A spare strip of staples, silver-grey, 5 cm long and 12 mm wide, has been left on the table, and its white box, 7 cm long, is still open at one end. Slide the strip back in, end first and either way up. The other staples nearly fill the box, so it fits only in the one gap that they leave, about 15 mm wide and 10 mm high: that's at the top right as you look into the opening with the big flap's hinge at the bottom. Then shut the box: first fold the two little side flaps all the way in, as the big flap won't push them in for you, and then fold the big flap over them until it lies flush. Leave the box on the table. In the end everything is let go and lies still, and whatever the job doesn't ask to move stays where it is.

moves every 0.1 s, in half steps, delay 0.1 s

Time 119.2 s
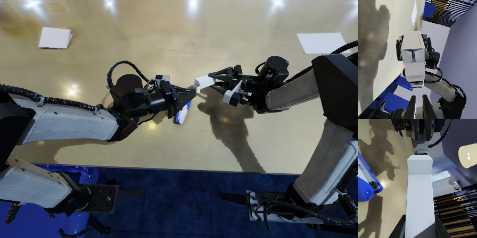C566 R523609335401501516505406534031 L512600316594512532502404529009

L496508498
L496508498
L496508498
L496508498
L496508498
L498506500
L498504500
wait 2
R492500497500498500490 L505502494498502500500
R487500493500496500490 L509502487498504500500
R477500488500494500490 L511504485
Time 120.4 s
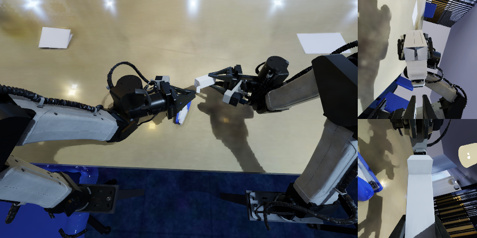C566 R523609335401501517505406534031 L512601316594512532503404529009

R473500485500492500490 L511506487498506500500
R469500483500490500490 L507504491
R475500486500492500490 L505504494
R479500488500494500490 L505506494
R479500488500494500490 L504508496
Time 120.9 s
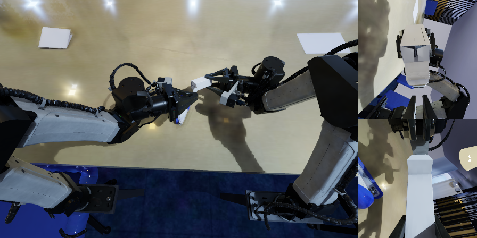C566 R520609334401501514504406535031 L513601314594512530503404529009

R477500486500492500490 L502508498
R477500486500492500490 L502510498498502502500
R479500488500494500490 L502510498
R485500491 L502510498
R489500493 L504510498
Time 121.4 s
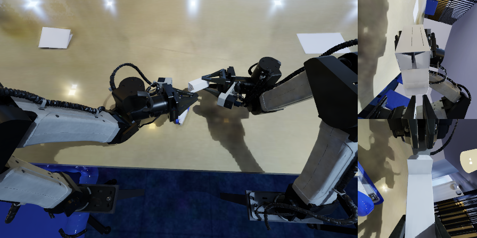C566 R517609332401501511503406535031 L513601314595513530503404529009

R492500495 L504510498
R492500495 L502510498
R492500495 L502510498
R494500495 L502508498
R496500498 L502508498
L502508498
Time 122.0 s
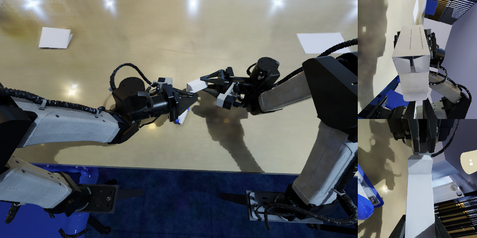C566 R516609331401501510503406535031 L513601313595513530503404529009

L502508500
L502506500
hold
hold
hold
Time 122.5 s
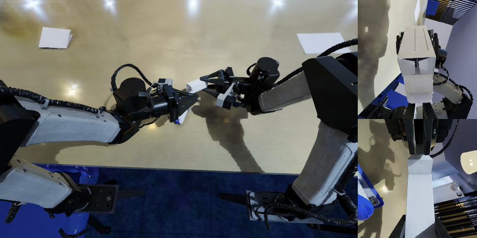C566 R516609331400501510503406535031 L513602313595513530504405530009

L497502506498498500500
L493504511
R502500500 L491504515498496500500
R504500502 L488500517
R508500505 L488498517500494500500
R511500507500502500490 L484496521500494500500
R513500507 L482498524500492500500
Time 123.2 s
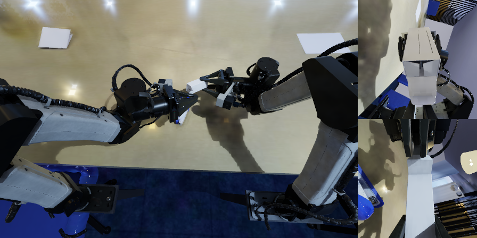C566 R516609331400501510503406535031 L513603314594514530505405531009

R511500507500502500490 L477500530500492500500
R512500505 L477500532498490500500
R512500505 L475502532498490500500
R510500503 L479502528498492500500
R506500499 L479504528498490500500
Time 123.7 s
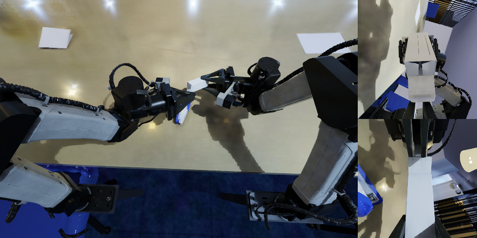C566 R517609333401501513504406535031 L511603316594514532504405531009

R504500498 L479504528498490500500
R504500498 L482502524498492500500
R502500496 L482502524500492500500
R500500496 L479502526498492500500
L484502523498492500500
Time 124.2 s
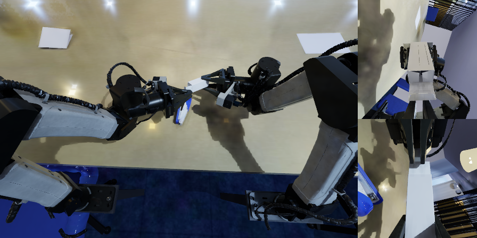C566 R517609332401501512504406535031 L509604319593515535503405532009

L486500519500494500500
L491500515
L491500513
L491498513
L491496515
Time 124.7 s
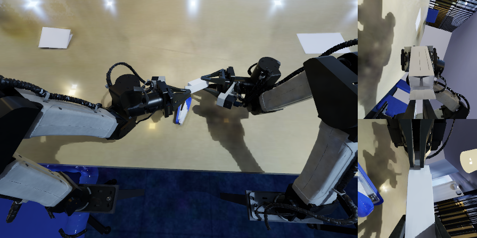C566 R517609332401501511503406535031 L508605320592515536503405532009

L493498511
L495498508
L500496504
hold
hold
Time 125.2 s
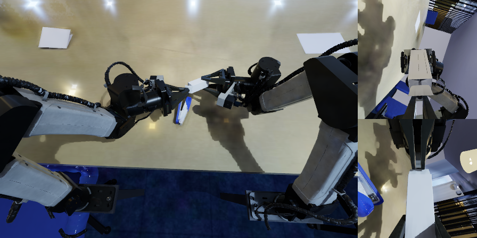C566 R517609332401501511503406535031 L507605321592515537503405532009

hold
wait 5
R494500497 L496504504498498500500
R490500495500498500490 L491506509498496500500
R487500493 L491506509
R483500490500496500490 L493508505
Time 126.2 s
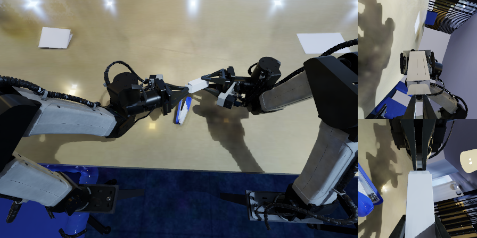C566 R517609332401501511503406535031 L506604322591515538502405532009

R483500490 L498508502
R481500488500494500490 L500506500
R479500488 L500504500
R479500488 L500502500500498500500
R483500488
